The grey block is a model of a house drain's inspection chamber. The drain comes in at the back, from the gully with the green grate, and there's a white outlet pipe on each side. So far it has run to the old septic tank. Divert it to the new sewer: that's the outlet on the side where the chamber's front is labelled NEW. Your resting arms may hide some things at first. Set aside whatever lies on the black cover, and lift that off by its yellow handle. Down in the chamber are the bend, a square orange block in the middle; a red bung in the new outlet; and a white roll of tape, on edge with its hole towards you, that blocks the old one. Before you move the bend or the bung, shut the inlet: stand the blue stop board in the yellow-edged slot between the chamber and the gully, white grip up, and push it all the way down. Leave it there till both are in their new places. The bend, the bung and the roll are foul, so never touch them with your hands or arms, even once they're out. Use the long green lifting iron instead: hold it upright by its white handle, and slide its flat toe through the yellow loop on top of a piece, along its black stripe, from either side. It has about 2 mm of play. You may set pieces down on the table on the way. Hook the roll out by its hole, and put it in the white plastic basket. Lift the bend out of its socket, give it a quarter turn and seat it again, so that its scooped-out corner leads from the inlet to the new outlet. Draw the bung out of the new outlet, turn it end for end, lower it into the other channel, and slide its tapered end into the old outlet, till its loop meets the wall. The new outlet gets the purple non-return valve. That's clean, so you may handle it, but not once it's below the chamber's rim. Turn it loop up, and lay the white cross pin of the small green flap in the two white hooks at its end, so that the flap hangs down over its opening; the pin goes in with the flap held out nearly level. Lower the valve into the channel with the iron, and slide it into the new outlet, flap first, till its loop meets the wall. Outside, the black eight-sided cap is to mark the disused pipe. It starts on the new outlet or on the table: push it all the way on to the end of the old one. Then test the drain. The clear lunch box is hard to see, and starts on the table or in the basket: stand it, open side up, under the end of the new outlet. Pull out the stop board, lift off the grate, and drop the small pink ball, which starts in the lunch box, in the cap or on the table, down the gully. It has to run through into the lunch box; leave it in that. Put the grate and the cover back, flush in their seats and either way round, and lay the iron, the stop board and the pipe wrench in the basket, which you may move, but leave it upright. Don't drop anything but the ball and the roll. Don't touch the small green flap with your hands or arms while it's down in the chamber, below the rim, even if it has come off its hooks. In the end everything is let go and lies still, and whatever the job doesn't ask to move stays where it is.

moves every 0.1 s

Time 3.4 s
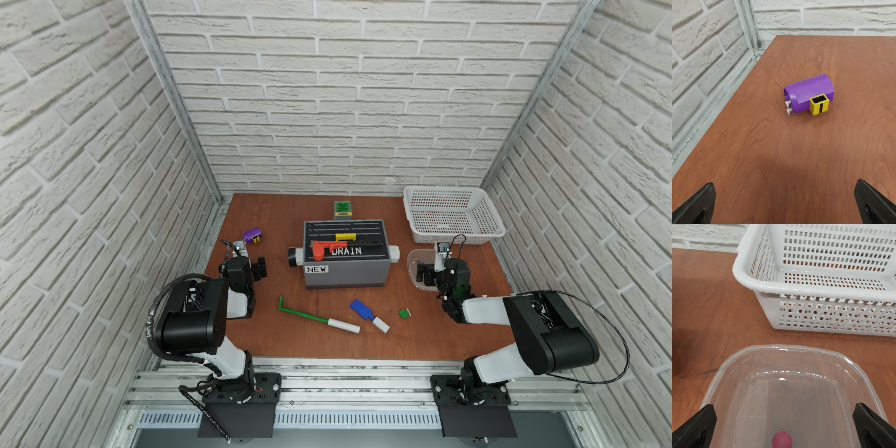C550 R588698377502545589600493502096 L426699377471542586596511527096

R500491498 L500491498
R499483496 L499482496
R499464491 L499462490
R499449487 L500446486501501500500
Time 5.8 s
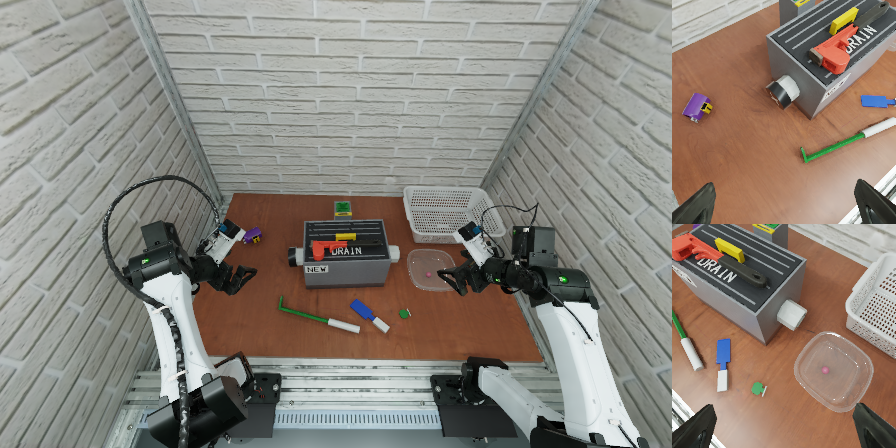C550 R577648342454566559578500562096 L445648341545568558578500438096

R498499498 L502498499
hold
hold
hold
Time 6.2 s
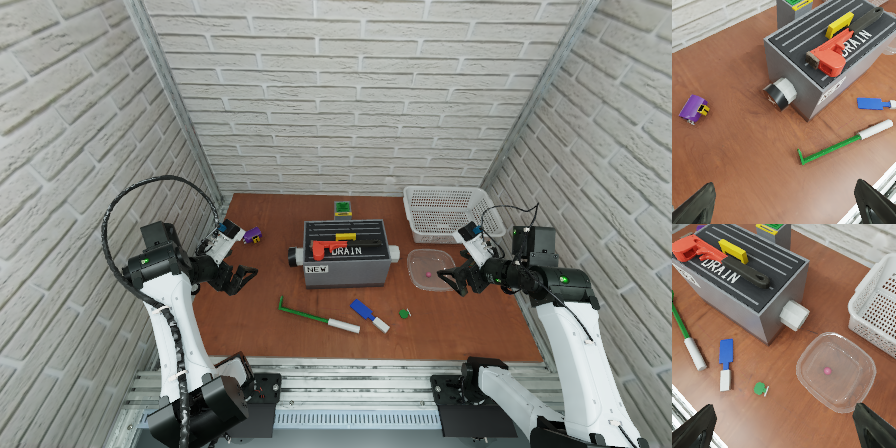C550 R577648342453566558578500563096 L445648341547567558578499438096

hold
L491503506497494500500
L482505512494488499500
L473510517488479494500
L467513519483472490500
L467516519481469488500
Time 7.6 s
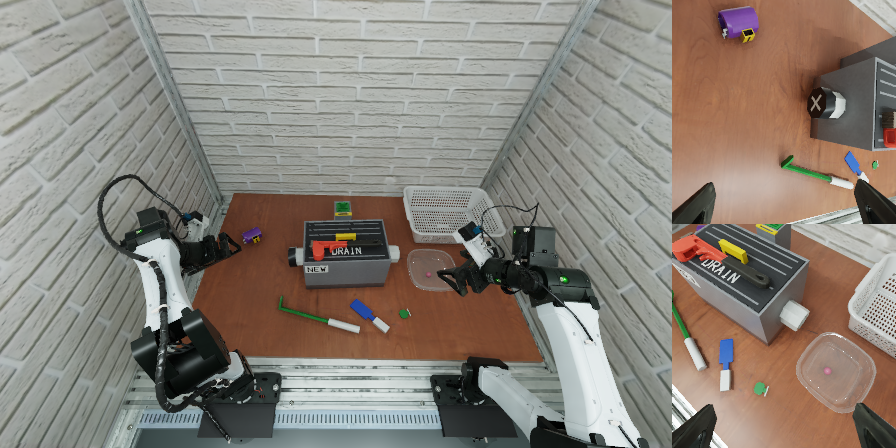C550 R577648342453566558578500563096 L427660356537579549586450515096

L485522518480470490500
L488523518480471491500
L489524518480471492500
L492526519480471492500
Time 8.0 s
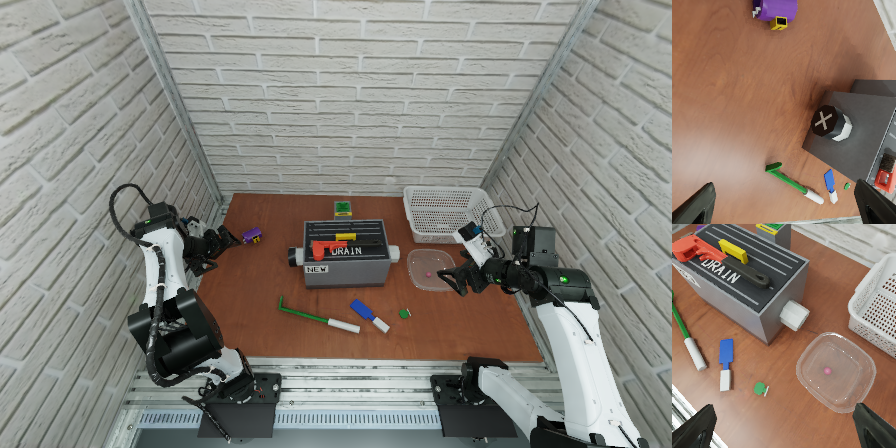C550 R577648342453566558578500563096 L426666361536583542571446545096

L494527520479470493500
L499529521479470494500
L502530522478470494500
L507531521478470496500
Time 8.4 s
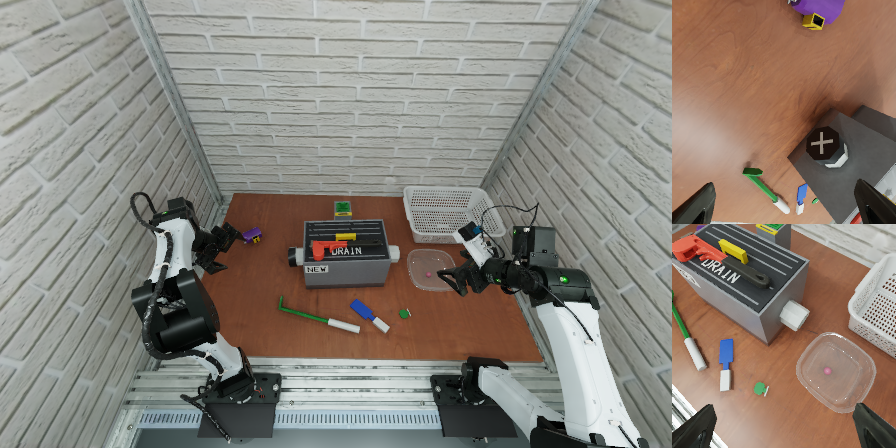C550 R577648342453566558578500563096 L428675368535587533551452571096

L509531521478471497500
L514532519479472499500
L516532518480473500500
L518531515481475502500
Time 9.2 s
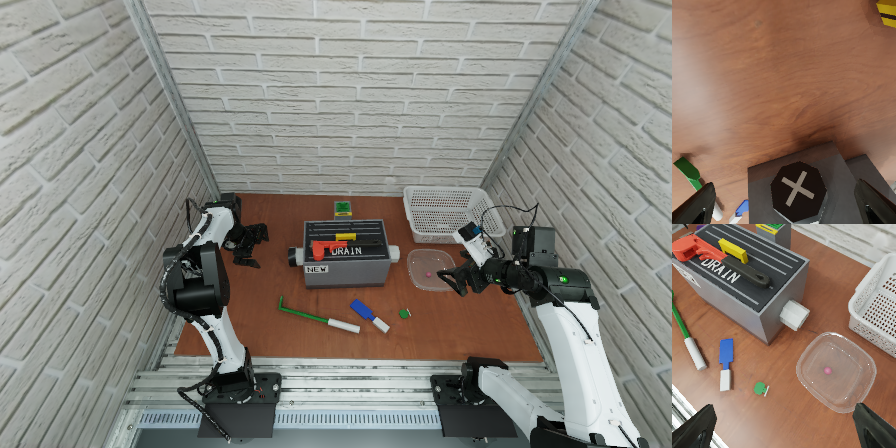C550 R577648342453566558578500563096 L444691379532594514516480597096

L530531502482480507500
L531529499483482507500
L528526498485484506500
L517518497489486505500
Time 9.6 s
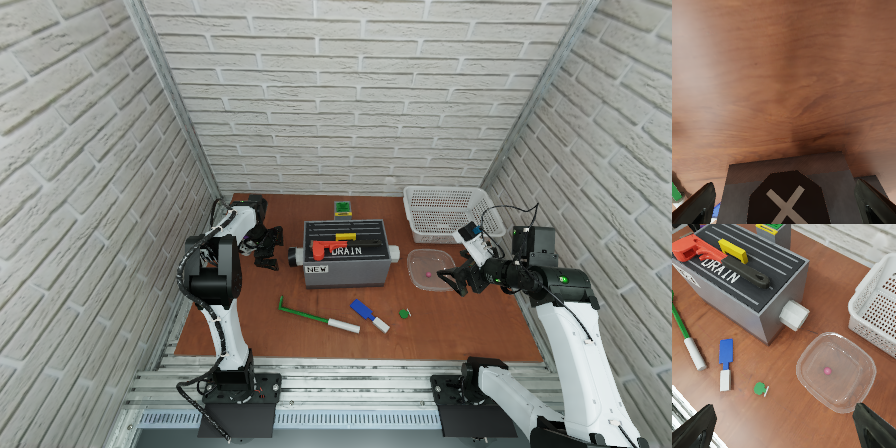C550 R577648342453566558578500563096 L456698380529596505505493600096

L508512497492488505500
L500508498495491505500
L497507498496494506500
L496508497496496506500
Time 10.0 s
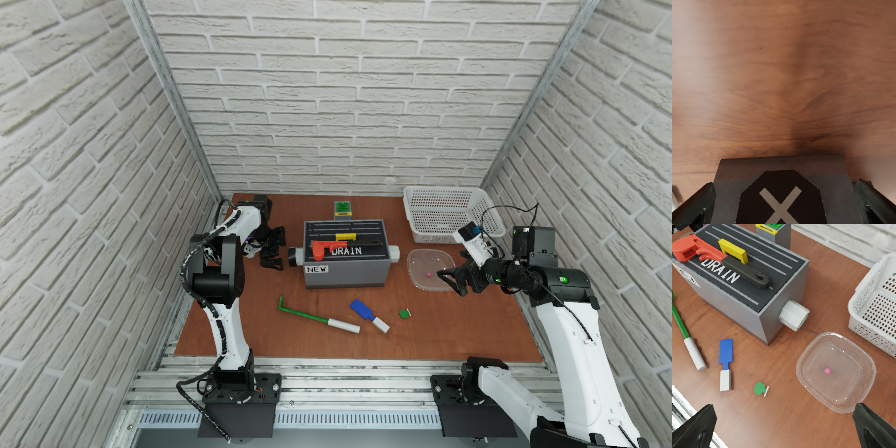C550 R577648342453566558578500563096 L458699381529596505497495600096

L496508496496498506500
L496508495496498505500
L496508495496499505500
L497507495496499504500
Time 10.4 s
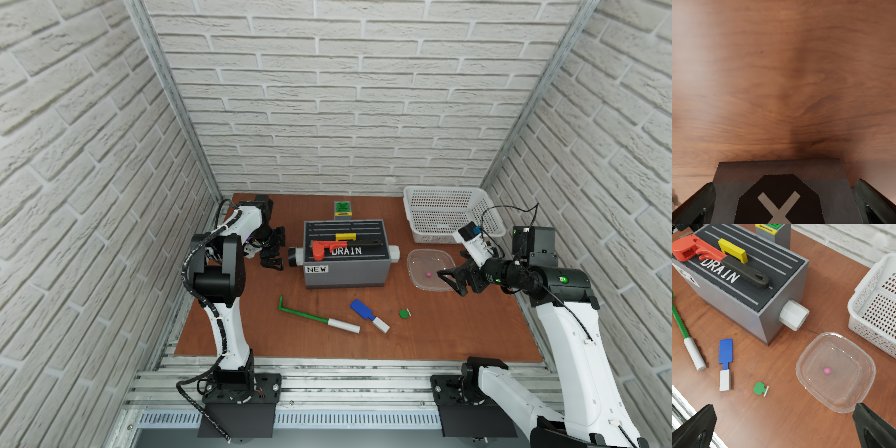C550 R577648342453566558578500563096 L458700381526596504496497600096

L498505495497499503500
L498502496
L499500497
L500500497
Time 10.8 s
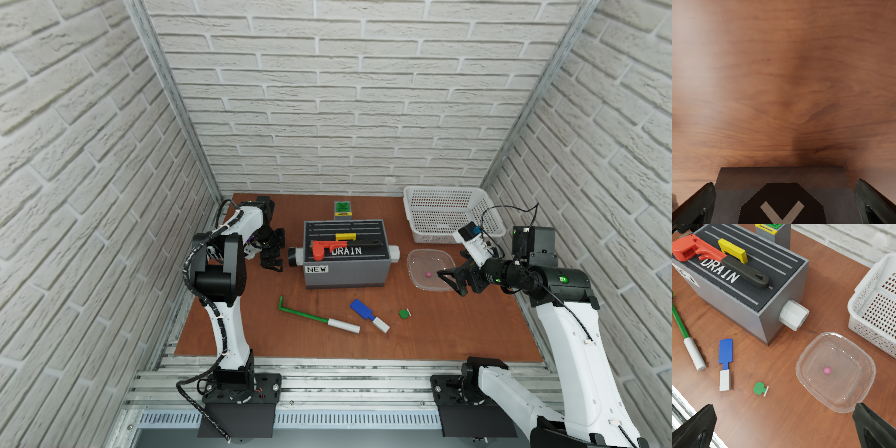C550 R577648342453566558578500563096 L457701380524597503496498600096

L500500498
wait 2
L509499499
L518498499
L525497500
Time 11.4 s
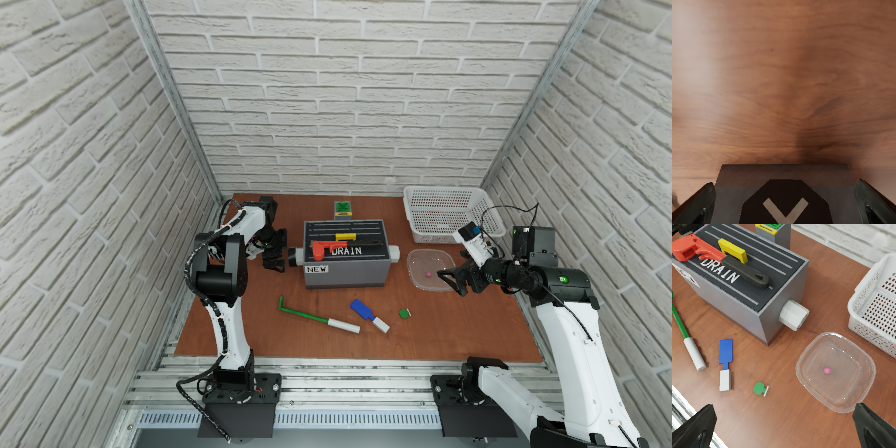C550 R577648342453566558578500563096 L460701379524597502496499600096

L527496501
L521496503
L516496506
L508497506
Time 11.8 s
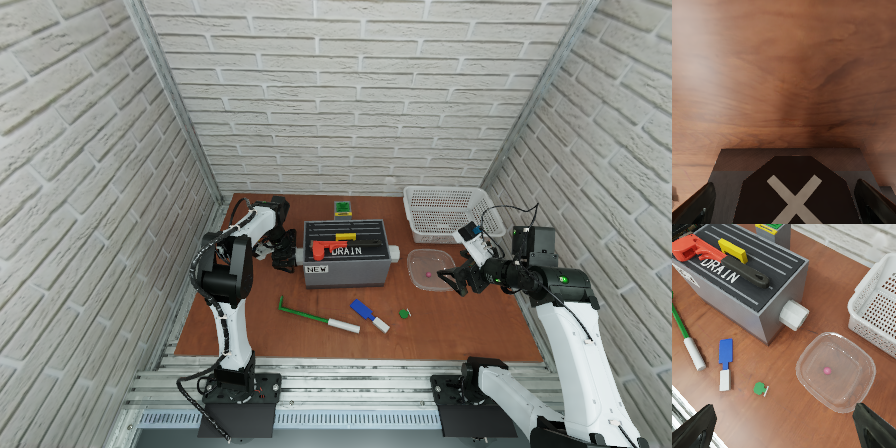C550 R577648342453566558578500563096 L467700379524597501497500600096

L504498506
L501499505
L500499505
L500500505
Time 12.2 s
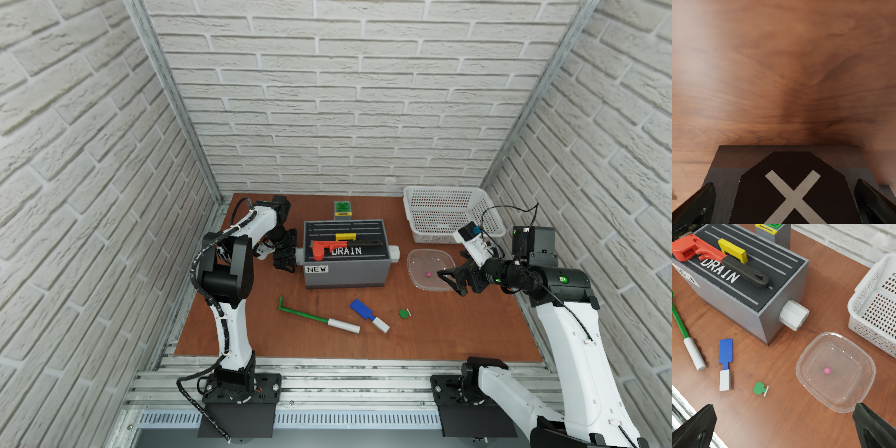C550 R577648342453566558578500563096 L468700379524597501496500600096

L500500505
L500500504
L500500503
L500500502
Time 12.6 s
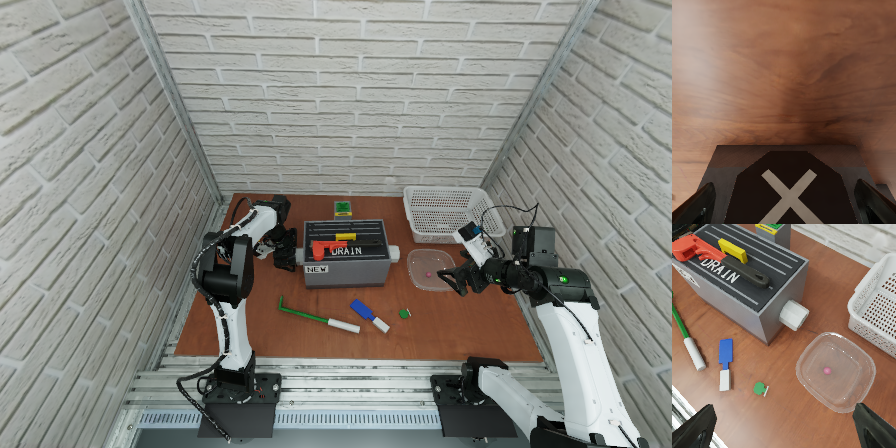C550 R577648342453566558578500563096 L468700379524597502496499600096

L500500502
hold
hold
hold
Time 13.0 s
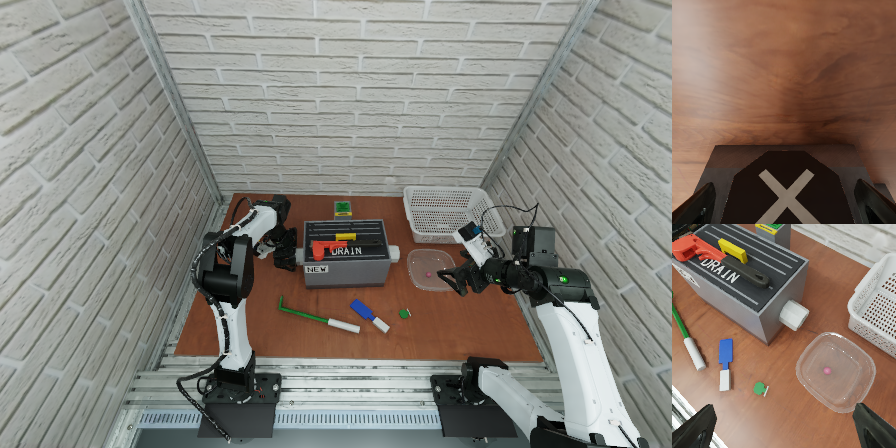C550 R577648342453566558578500563096 L468700380524597502496499600096

hold
L500500500500500499460
L500500500500501499460
L500500500500501499476
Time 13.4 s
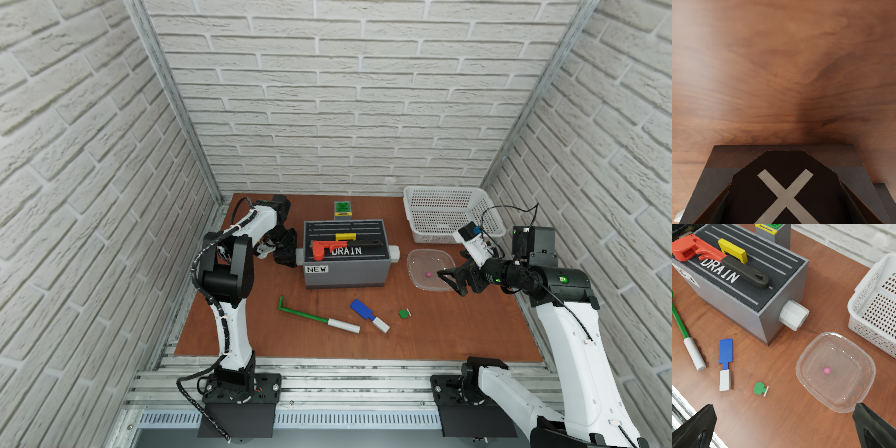C550 R577648342453566558578500563096 L468700380524597502496499600066

L501500500500501499488
L501500500500501499488
L501500500500501499488
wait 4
L497501499499500500490
L493502498
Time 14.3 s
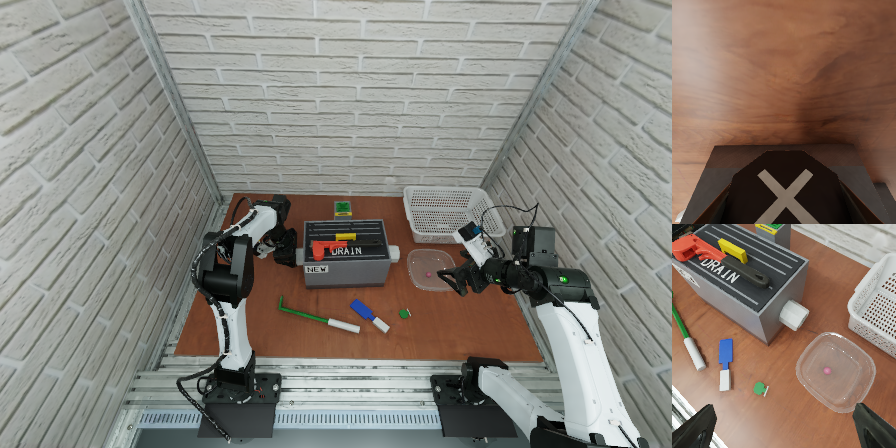C550 R577648342453566558578500563096 L468700380525597502497499600066

L491503496498499500490
L487504493
L484504494
L482504495
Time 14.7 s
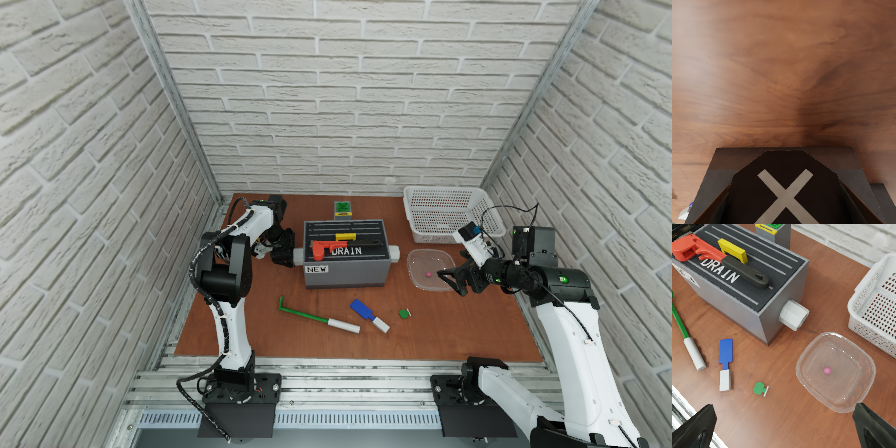C550 R577648342453566558578500563096 L466700380526596502496499600066

L478503496
L476503497500500502490
L479503498
L483503497
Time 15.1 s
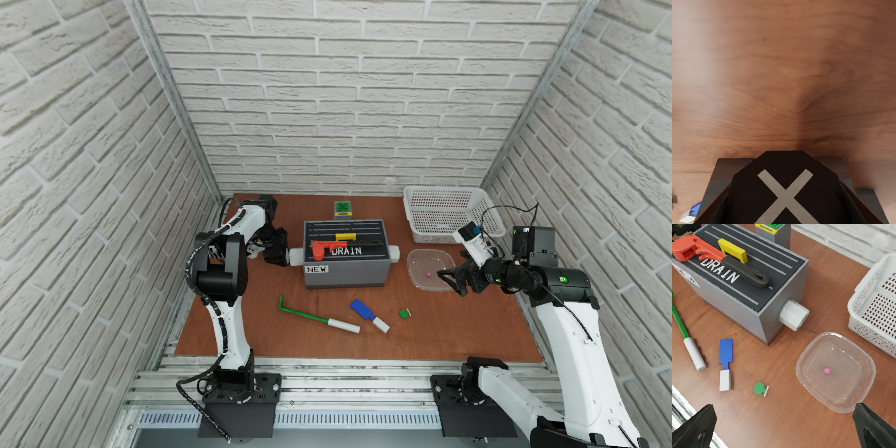C550 R577648342453566558578500563096 L459700381526596503495498600066

L491503495
L494503495
L496503495
L496503495
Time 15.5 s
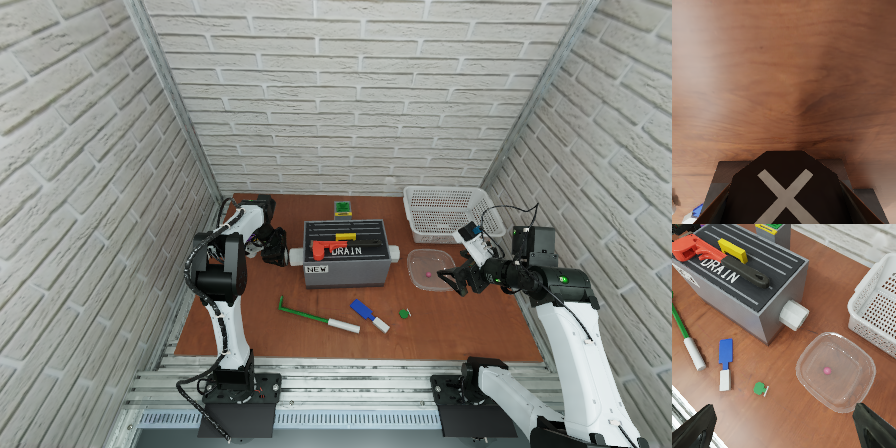C550 R577648342453566558578500563096 L459700381526596503497498600066

L496503495
L496503495
L496503495
L496503495
L497501496
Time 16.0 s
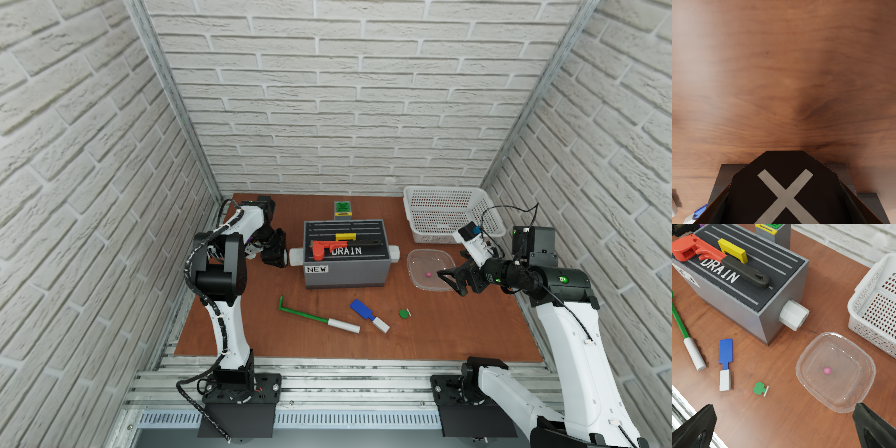C550 R577648342453566558578500563096 L458701380525597502497499600066

L498500498
L499498499
L499498500
L500498500
L500498500
L500498500
L500498500
L500498500
L500498500
L500498500
L495497494
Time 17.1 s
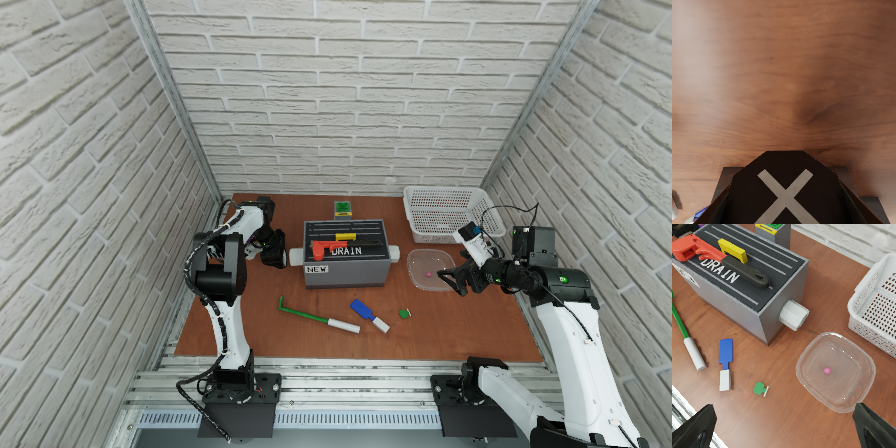C550 R577648342453566558578500563096 L457701379525597501496500600066

L490496487500501500490
L480493474500503501490
L474489467500505502490
L475488464500507502490
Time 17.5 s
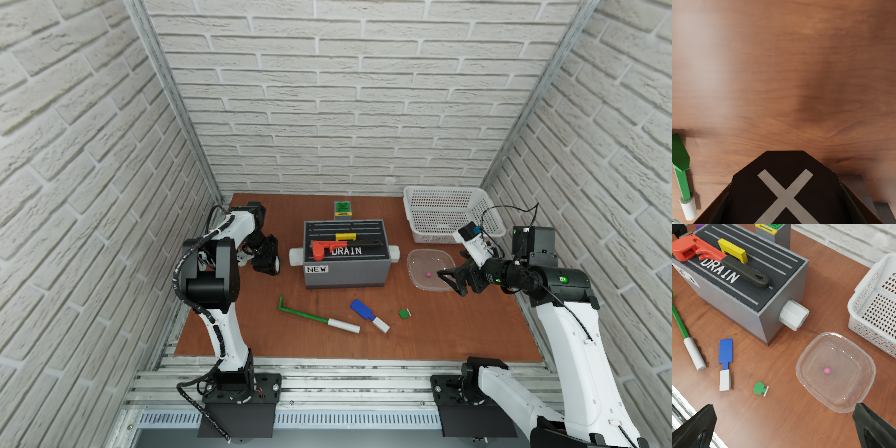C550 R577648342453566558578500563096 L451700371524597499496502600066

L478489465500508502490
L484493463499511502490
L487495461498513502490
L491495461498515501490
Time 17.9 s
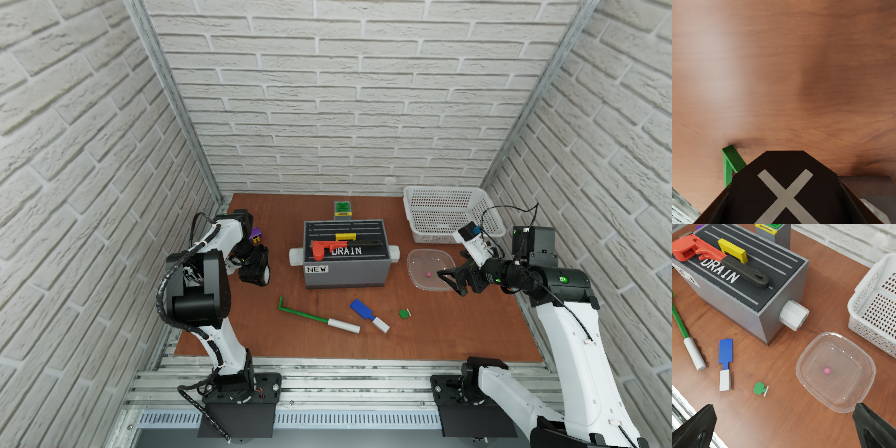C550 R577648342453566558578500563096 L445697359522597497504503600066

L493496462499516501490
L496496461499518501490
L498497459499520501490
L502497459498524501490
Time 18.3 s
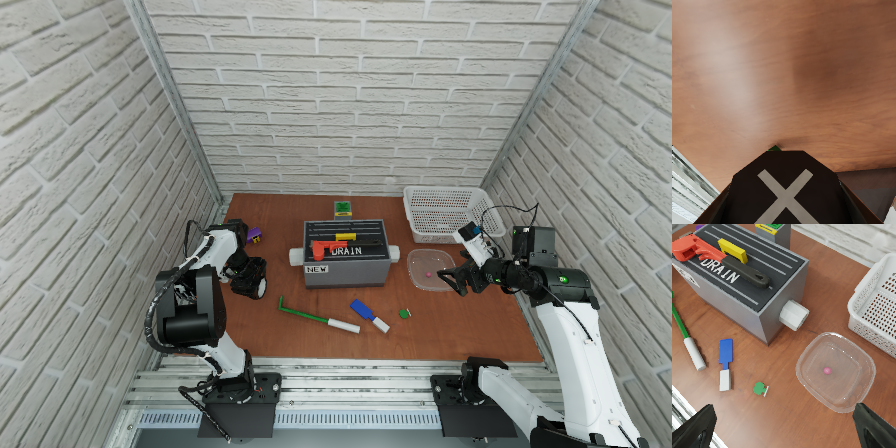C550 R577648342453566558578500563096 L445696347521597493520503598066

L505498459498527501490
L508499460498530501490
L509500460498532500490
L510500463498533500490
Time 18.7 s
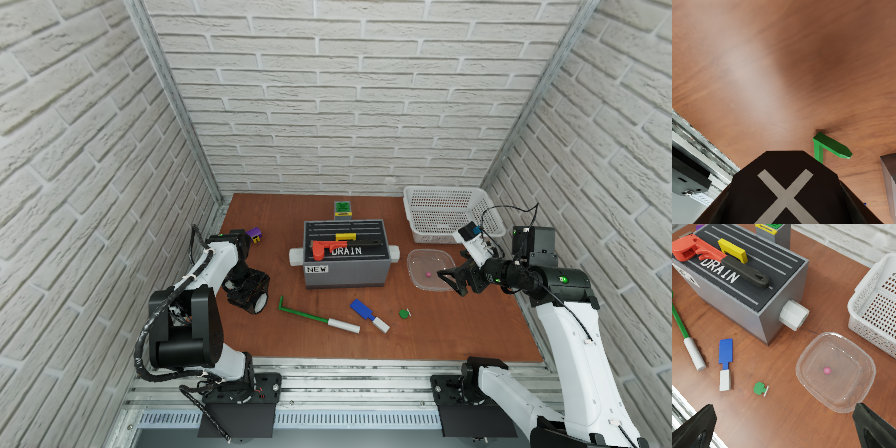C550 R577648342453566558578500563096 L447695335518598487545503589066

L509500466498534500490
L510500469498535500490
L510501471498535499490
L511501474498536499490
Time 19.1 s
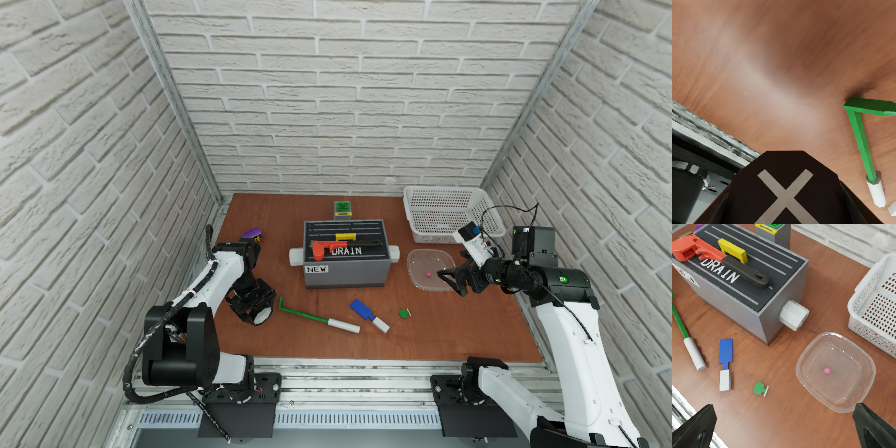C550 R577648342453566558578500563096 L451695326514597482572502569066

L511501477498536500490
L512500481499536500490
L512500483499536500490
L514498489500535500490
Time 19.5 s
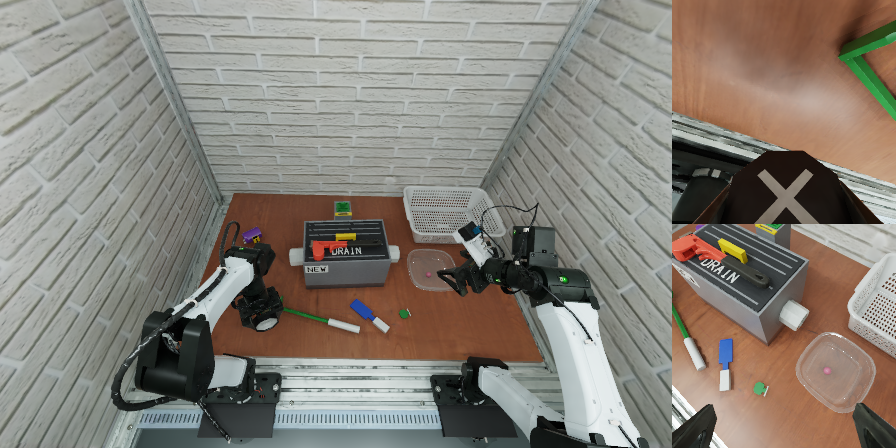C550 R577648342453566558578500563096 L456694321508598479592501539066

L515497495500534499490
L518497498500533499490
L521498501501533499490
L528498505502534499490
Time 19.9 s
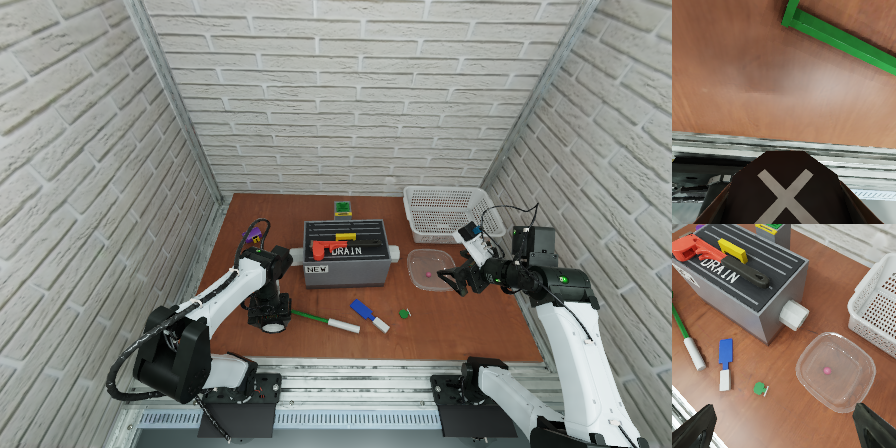C550 R577648342453566558578500563096 L463694318502598478600499505066

L532499507504535499490
L537499508504533498490
L540500509505531498490
L541501509504527498490
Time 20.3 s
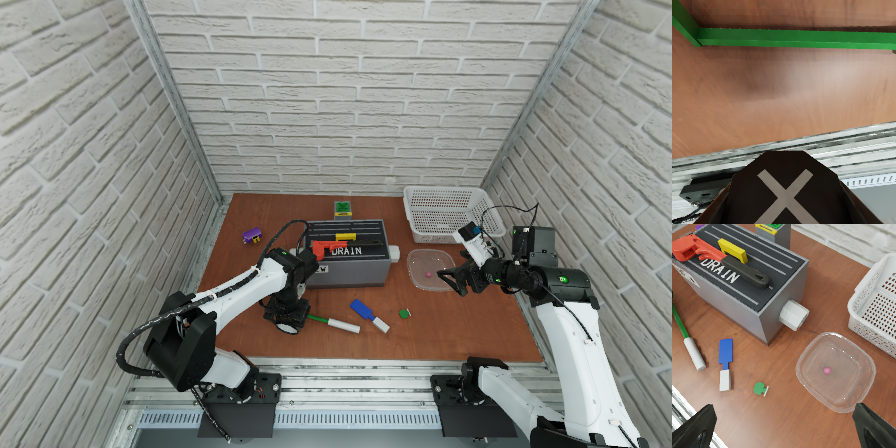C550 R577648342453566558578500563096 L474694318496598480596498471066

L541503508504524498490
L534514504503519498490
L528526501502516499490
L517534501502510500490
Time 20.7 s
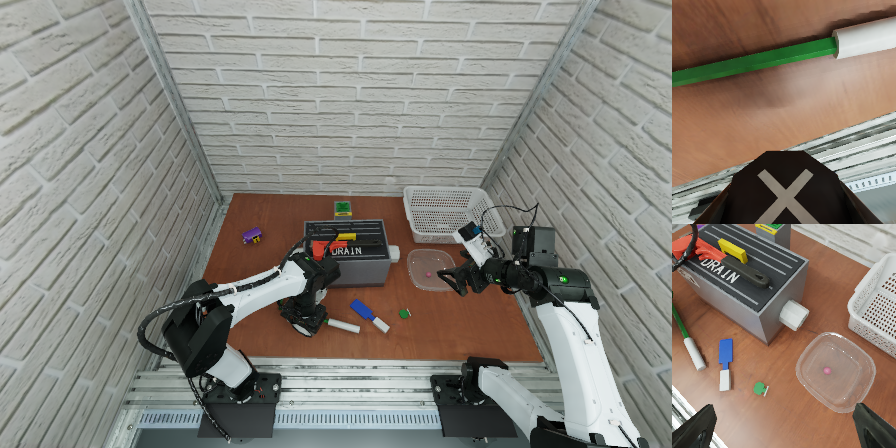C550 R577648342453566558578500563096 L483697317494598483588497453066

L509540501501506500490
L504534504502503500490
L506528506503502499490
L507521507504502498490
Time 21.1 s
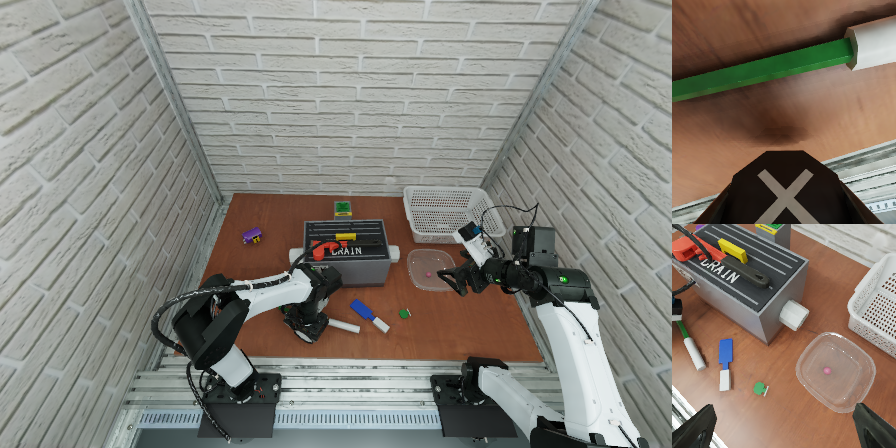C550 R577648342453566558578500563096 L483707316492598482587498451066

L506518506503502498490
L503515503
L501514501
L501511500
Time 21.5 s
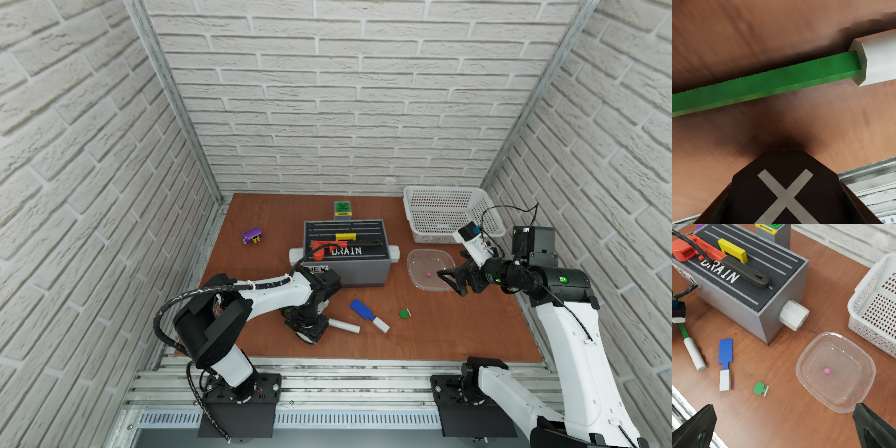C550 R577648342453566558578500563096 L484710316494599484587497451066

L501508501
L502505502
L502505501
L501505501
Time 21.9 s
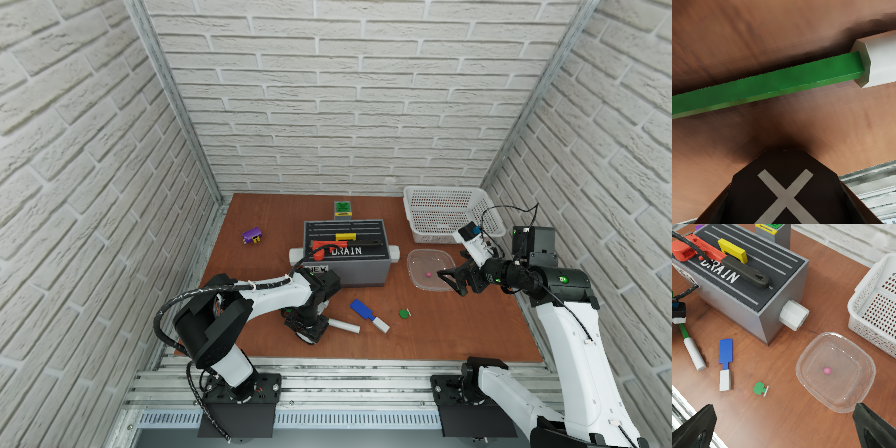C550 R577648342453566558578500563096 L484710317494599484587497451066

L501505501
L501504500
L501504500
hold
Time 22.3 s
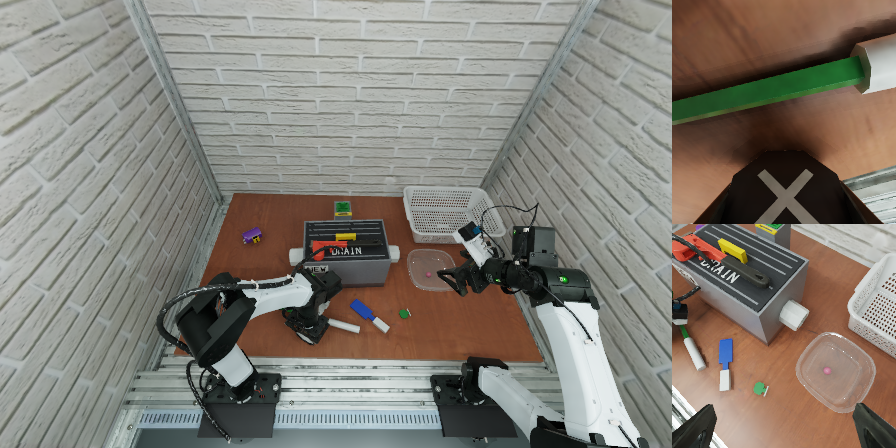C550 R577648342453566558578500563096 L484711317494599485586498450066

hold
hold
L500501500500500501520
L500501500500500501520
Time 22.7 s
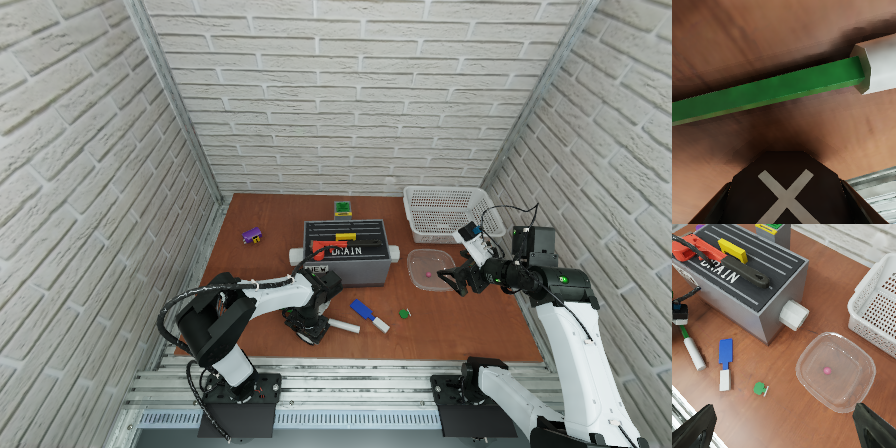C550 R577648342453566558578500563096 L484712317493599485586498449077

L500500500500499500514
hold
L500498500
L500498500
R492502495494501504500 L502484503501499498500
R484505490488502507500 L504471505502499497500
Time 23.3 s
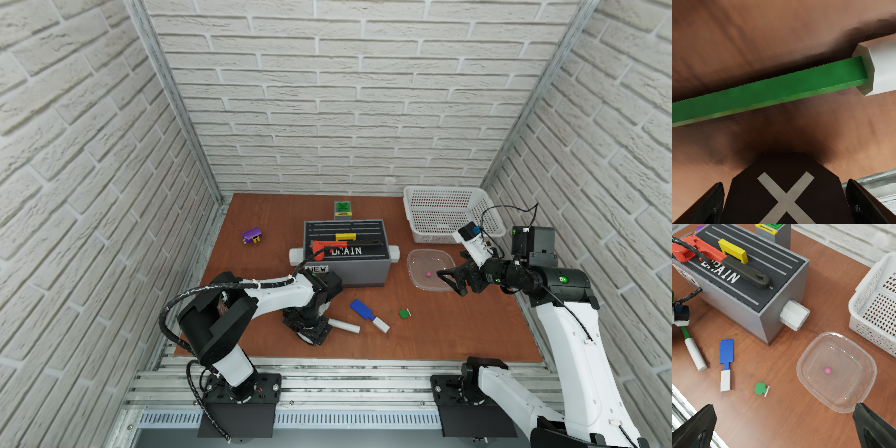C550 R576648342452566557578502563096 L484711317493599485586498449084

R476507484479504512500 L502455505502499497500
R472509480472507514500 L500445505502499498500
R471508481468510514500 L484455495499497500500
R470506481467512513500 L469468486497496503500
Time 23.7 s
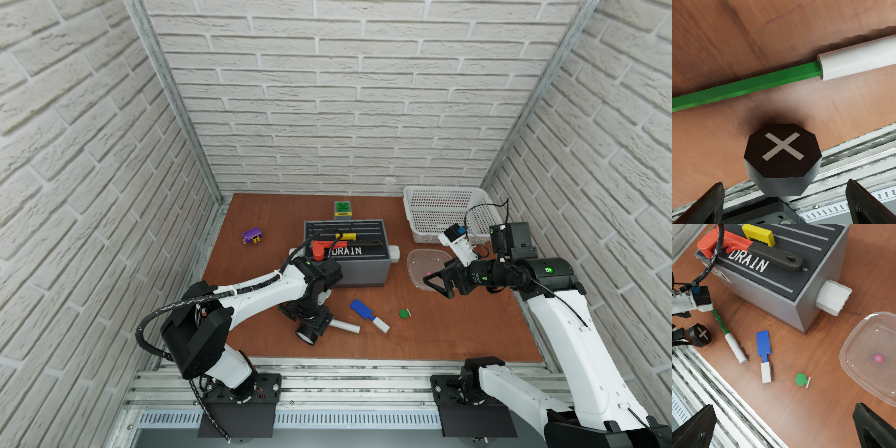C550 R566652337444573540577528558096 L484697319498599489587496451084

R471505483466513510500 L459479479496494504500
R472506484465514508500 L458483478497494503500
R472505486466515505500 L459485479498494501500
R472505486466515502500 L462486480500494500500
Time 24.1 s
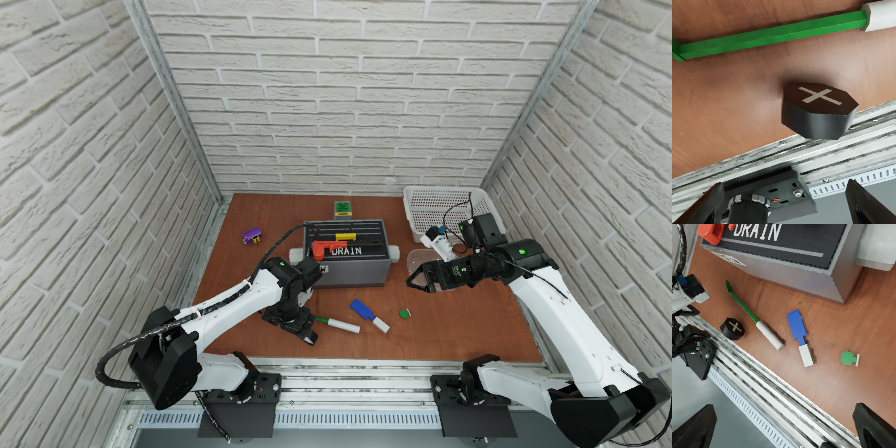C550 R555656333441579518578550537096 L473691314499599489591496458084

R470506487466515499500 L464488481501494500500
R470507488467516497500 L465490481501493500500
R468510488467516495500 L466491483502492500500
R467511487468517492500 L467492483503491499500
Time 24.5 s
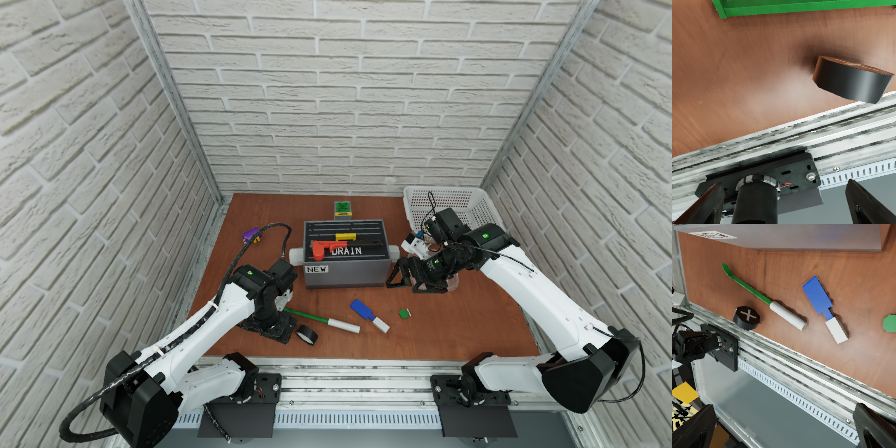C550 R544660330444583497583555511096 L462688310503600494595495468084

R467511488470516490500 L468490488506489499500
R467511488473516489500 L469489493509487498500
R470511488476515488500 L475482510514486498500
R471512488478514488500 L480477524518487498500
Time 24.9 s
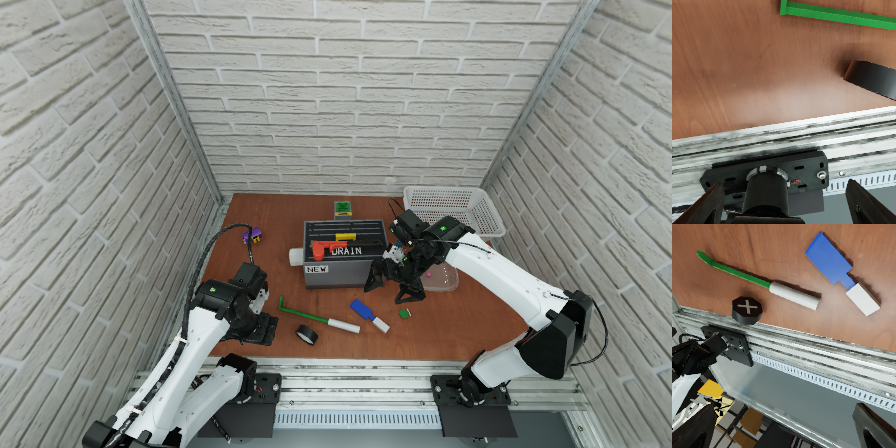C550 R532665327452586481588547487096 L452684308506600507599495486084

R470514488480514487500 L483477532517490500500
R468516488480513486500 L485475539518491500500
R467516487482512486500 L485476541517493501500
R468516488484512486500 L485477543516493501500
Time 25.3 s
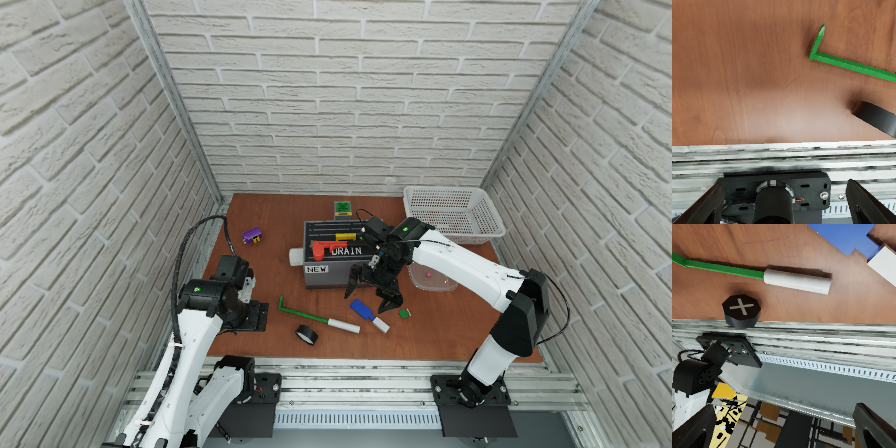C550 R520672324460587470591532472096 L447679316504598520600496498084

R469516488487511487500 L484477545515494502500
R469517489488511487500 L483477547515494502500
R467519490490510488500 L482480545514495503500
R465521491491510489500 L482483543513495503500
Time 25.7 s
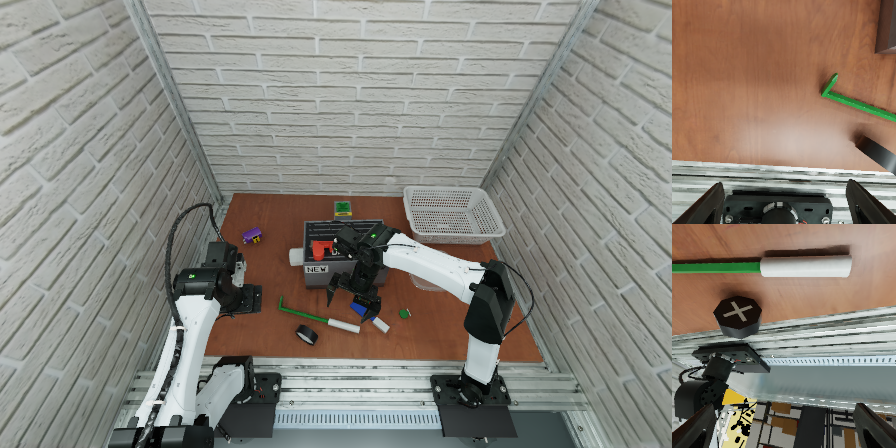C550 R509679321468587463591518462096 L442675326501596527600497507084

R467522491492509490500 L486488534511497503500
R469521492493508490500 L490490528509498502500
R470521493494508491500 L494490521508500502500
R469522493494507491500 L496489517508500502500
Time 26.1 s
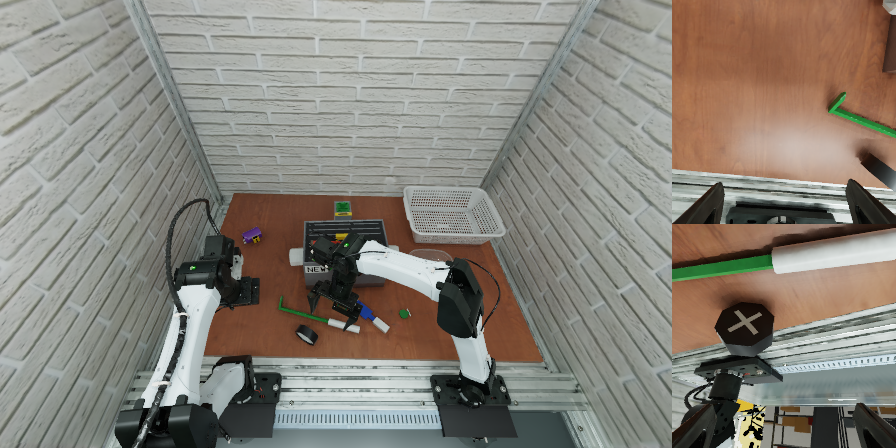C550 R498687319472587460589508456096 L440676331499596528600498509084

R470523494495506492500 L497488514508501502500
R470524496496506493500 L497488513507500501500
R475522498497505494500 L497489513507500501500
R478519501497505495500 L498489513507500501500
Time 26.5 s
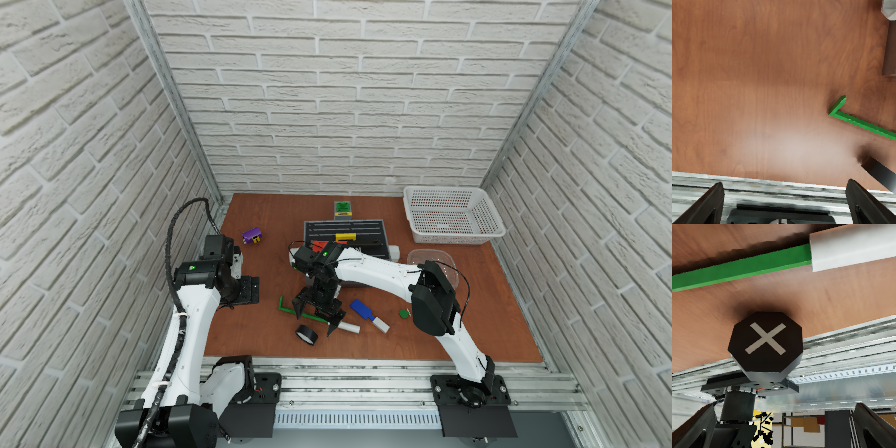C550 R487695318474587458587503452096 L440675332499595530600498509084

R484510502498503497500 L498490511506501501500
R489503503499502499500 L499493508504500501500
R496498500 L499496504
R499497498 L499499501
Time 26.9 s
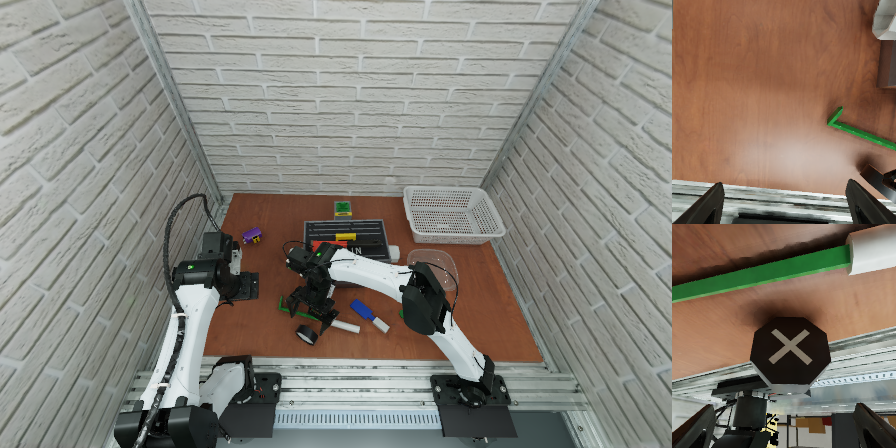C550 R483697320473587459586504450096 L439673334498594534600499509084

R501499497498501497500
R502500496498501497500
R502501496498500497500
R503502496498500497500
